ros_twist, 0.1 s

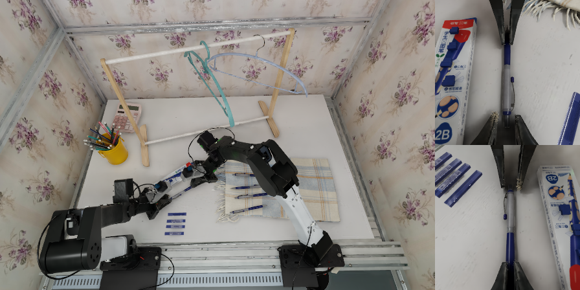R 270 105 15, -40 63 -67, 84 54 0, 8. L 210 205 15, 41 -66 -63, -85 -53 0, 20. Camera -129 -7 923, 54 1 -84, -1 -100 -2

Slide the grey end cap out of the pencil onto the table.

right_twist: {linear: {x: 0.000, y: 0.000, z: 0.000}, angular: {x: 0.00, y: 0.00, z: 0.00}}
right_gripper: {position: 0.000}
left_twist: {linear: {x: 0.004, y: 0.001, z: 0.001}, angular: {x: 0.00, y: 0.00, z: 0.00}}
left_gripper: {position: 0.015}
